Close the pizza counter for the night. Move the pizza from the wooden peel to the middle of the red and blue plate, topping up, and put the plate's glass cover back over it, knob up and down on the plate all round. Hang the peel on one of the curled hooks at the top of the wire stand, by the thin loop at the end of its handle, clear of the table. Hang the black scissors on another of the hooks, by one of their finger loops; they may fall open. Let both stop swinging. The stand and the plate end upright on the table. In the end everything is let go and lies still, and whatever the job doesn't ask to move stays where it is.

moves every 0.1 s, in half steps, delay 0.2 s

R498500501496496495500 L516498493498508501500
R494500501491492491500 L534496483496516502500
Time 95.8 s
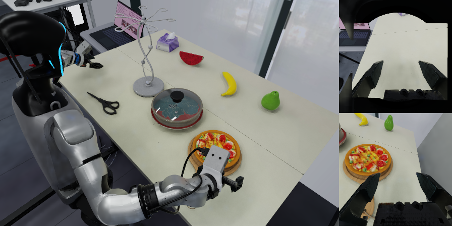C545 R542643332565548560575476438082e468624298 L407654495559552562568511427082e384619422

R490502502485484485471 L557490470496526502500
R486504504479480481471 L573490461494530501500
R489504505482484484483 L564486467495524498500
R489502505483484486469 L563486464495524498500
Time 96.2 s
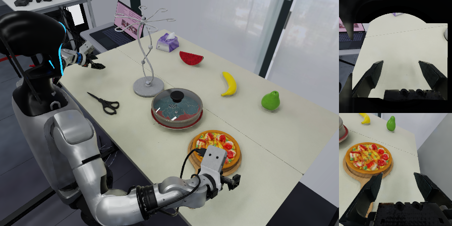C545 R540643333564547561576470443063e467624297 L412653492563554556560511421082e384620421

R486502508483482486471 L564486456495526498500
R484506507480482485483 L570484451494528496500
R484504507481482482494 L569482448494528496500
R484502507481482482500 L567482444494526496500
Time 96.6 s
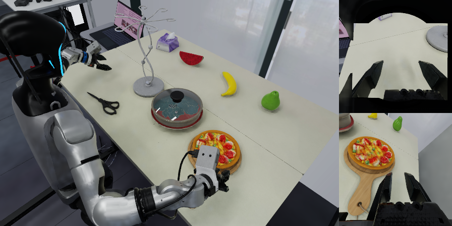C545 R538644334562548562579458454026e465624296 L423651485571555544547509412082e383622420

R483504505481482482500 L564482443494526496500
R483504505479480483500 L563480439496526495500
R483504505479480483500 L560480438496526495500
R483504505480482485500 L557480440495524493500
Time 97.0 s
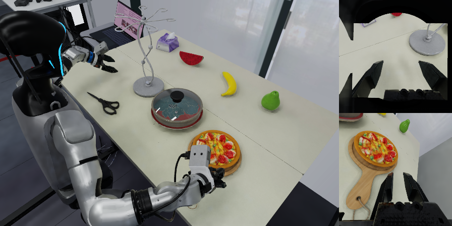C545 R535644335560549564578446468022e463623294 L434649476578555530533506406082e384624419

R483504505482482484500 L554480439493522494500
R485502505482482484500 L554480434493522494500
R484504503482482484500 L555478432496522495500
R482504504482482484500 L552478431495524493500
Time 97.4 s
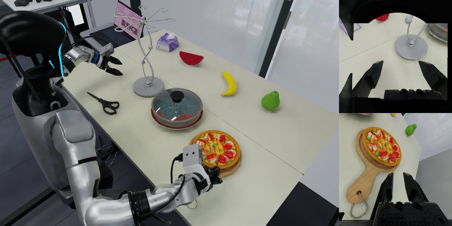C545 R532645336557550565576437483022e462622293 L444646466582555518519503402082e384625419

R482504504482482484500 L552476431497524493500
R482504504482480484500 L552474431497522493500
R482504504482480484500 L554472430496522491500
R482506504482480484500 L553472433496522491500
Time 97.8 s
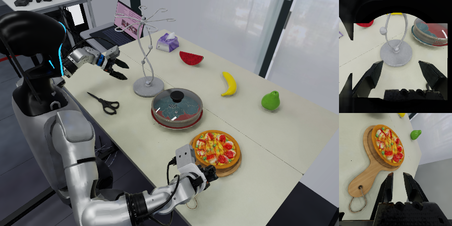C545 R529646336555552566571429498022e461621291 L452644453584553504505500400082e386627418

R483506501482482484500 L552472435498522490500
R484508503480480485500 L555474436499522492500
R484508503479480483500 L558474437498522490500
R484508503482482484500 L556476443498520490500
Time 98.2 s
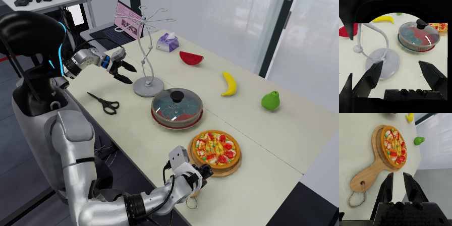C545 R526646337552554566563424513022e460620290 L461640441586550492491499400082e390628418

R484512503482482484500 L557480446498518490500
R487512506482480484500 L562480448500518491500
R489514505483480486500 L563482450500516491500
R493520510483482486500 L566490457499512492500
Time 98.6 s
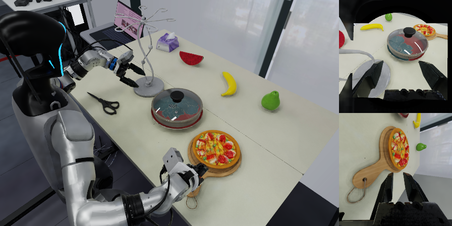C545 R523648338549556566553420528022e460619290 L471637431587546480478499402082e396629419

R499526512484486488500 L568494461499510492500
R500526515484488488500 L566494466501508493500
R501520506489492494500 L542496481
R501518506491496495500 L536498486501498497500
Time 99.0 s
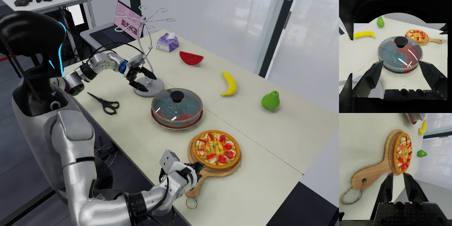C545 R522650341547558567543419541022e461619290 L482636422586542472470498405082e404629418

R503514507494496496500 L534496487
R505514507494498496500 L538494483500498496500
R503514507 L532496488
R503512503497500497500 L528494490502498495500
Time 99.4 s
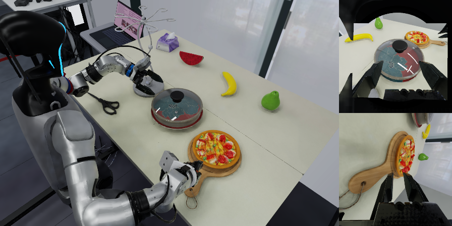C545 R522653343546560566538420547022e462619291 L488637419586542472469499405082e409629416

R504508500 L525492491502498495500
R503506497 L523490492
R503504497 L523490492500496496500
R503502497 L523490492
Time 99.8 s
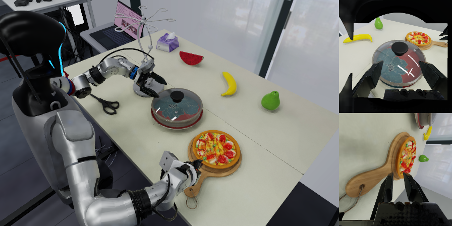C545 R522654344545560565536420549022e463620292 L492638417587541473471499404082e412630415

R503502497 L520492491
L515492495
L511488495
L510486498
